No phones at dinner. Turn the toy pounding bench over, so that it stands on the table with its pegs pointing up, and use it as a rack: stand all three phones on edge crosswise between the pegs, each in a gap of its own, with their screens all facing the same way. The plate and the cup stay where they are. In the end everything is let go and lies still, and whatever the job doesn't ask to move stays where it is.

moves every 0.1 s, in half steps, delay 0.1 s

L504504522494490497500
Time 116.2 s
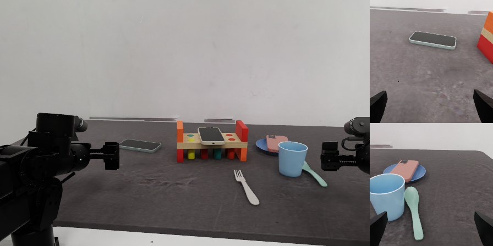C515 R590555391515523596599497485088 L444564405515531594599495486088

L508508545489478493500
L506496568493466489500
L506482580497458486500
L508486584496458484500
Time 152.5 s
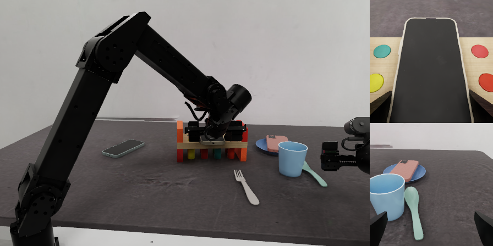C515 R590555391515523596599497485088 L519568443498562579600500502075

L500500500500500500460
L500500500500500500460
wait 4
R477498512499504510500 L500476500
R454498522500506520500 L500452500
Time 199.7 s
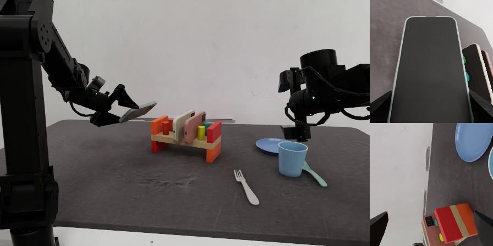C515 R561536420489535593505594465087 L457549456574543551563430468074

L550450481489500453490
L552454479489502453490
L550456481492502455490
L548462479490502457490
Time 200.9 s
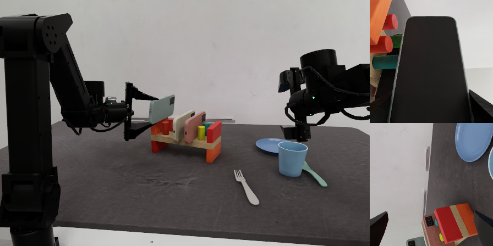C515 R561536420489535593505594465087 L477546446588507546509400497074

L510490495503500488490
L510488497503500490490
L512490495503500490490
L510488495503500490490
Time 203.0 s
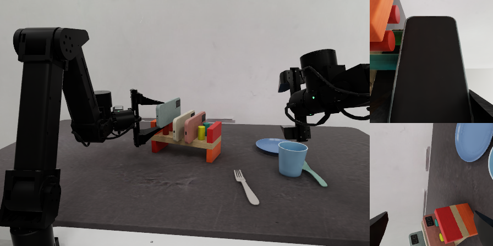C515 R561536420489535593505594465087 L482550448589499545499400499074

L505520512
L505522512
L505526510
L503514506
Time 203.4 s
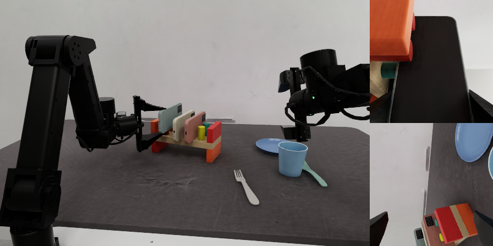C515 R561536420489535593505594465087 L483556451589499546499400499074

L503510506
L503512506
L505516506
L505514506
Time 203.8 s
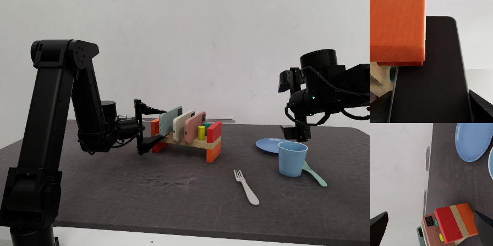C515 R561536420489535593505594465087 L483558452589499546499400499074

L503514506
L503514506
L502510504
L502504502
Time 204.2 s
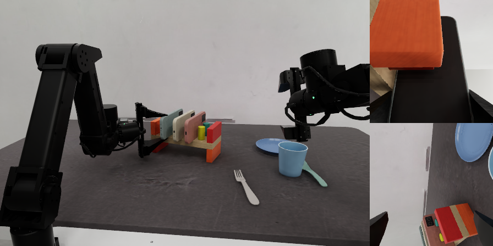C515 R561536420489535593505594465087 L484560453589499546499400498074

hold
hold
L500502500498498502514
L500502500498500502514
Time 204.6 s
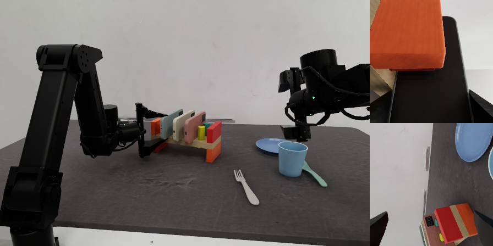C515 R561536420489535593505594465087 L484560453589499546499400498075

L500502500498500500512
L500510498
L500508498
L500506498
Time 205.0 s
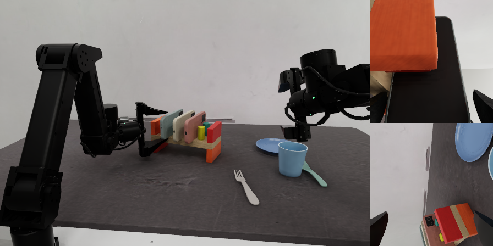C515 R561536420489535593505594465087 L484559453589498546500400497087

L500506498
hold
hold
hold
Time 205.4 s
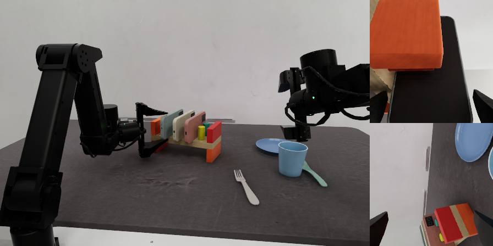C515 R561536420489535593505594465087 L484560453589499546500400498087

hold
L479502490
L458502478
L441496469
L443490467
L451490471
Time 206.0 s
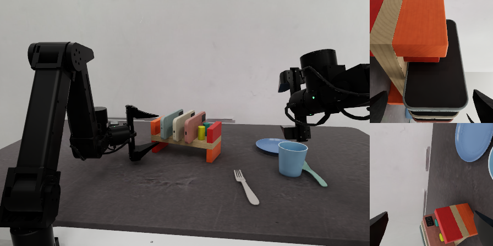C515 R561536420489535593505594465087 L474561449588500547499400500087

L472490481
L478460482
L472428481
L477446488
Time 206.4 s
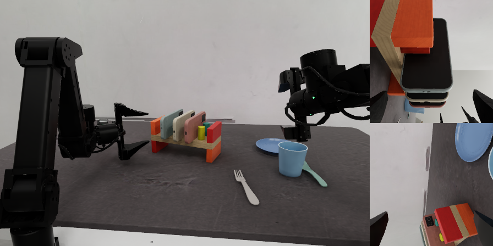C515 R561536420489535593505594465087 L468554445588498547499400498087

L491486493
L501504494
hold
hold
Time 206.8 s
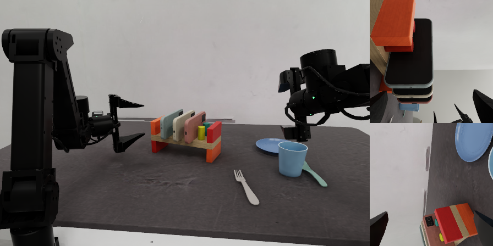C515 R561536420489535593505594465087 L467552445588499547499400499087

hold
hold
hold
hold
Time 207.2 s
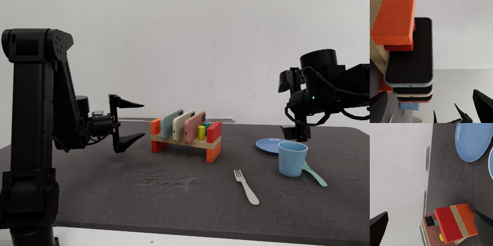C515 R561536420489535593505594465087 L467552444589499546499400499087

hold
hold
hold
hold
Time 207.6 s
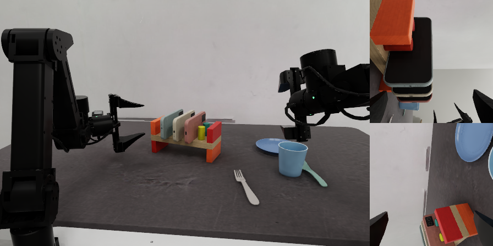C515 R561536420489535593505594465087 L467552444589499546499400498087

hold
hold
hold
hold
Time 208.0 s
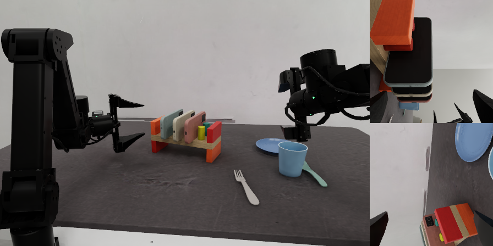C515 R561536420489535593505594465087 L467552444589499546499400498087

done
